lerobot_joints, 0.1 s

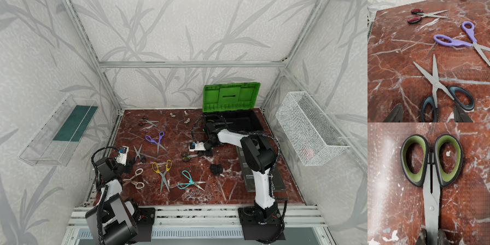R joints 28 122 80 -37 -28 -66, 333 -31 14, -8 50 -86, 99 13 -1, 11. L joints 35 61 14 10 36 32, 277 376 93, 86 -12 -50, -19 -98 -10, 50. Camera -111 52 879, 63 1 -77, 0 -100 -1
{"right_j1.pos": 28.2, "right_j2.pos": 122.3, "right_j3.pos": 79.8, "right_j4.pos": -36.5, "right_j5.pos": -28.3, "right_j6.pos": -66.1, "right_grip.pos": 12, "left_j1.pos": 34.6, "left_j2.pos": 60.6, "left_j3.pos": 13.5, "left_j4.pos": 9.8, "left_j5.pos": 36.2, "left_j6.pos": 31.6, "left_grip.pos": 54}

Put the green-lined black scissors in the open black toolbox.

{"right_j1.pos": 26.5, "right_j2.pos": 113.5, "right_j3.pos": 81.7, "right_j4.pos": -46.8, "right_j5.pos": -28.0, "right_j6.pos": -70.0, "right_grip.pos": 0, "left_j1.pos": 34.6, "left_j2.pos": 60.6, "left_j3.pos": 13.5, "left_j4.pos": 9.8, "left_j5.pos": 36.2, "left_j6.pos": 31.6, "left_grip.pos": 55}
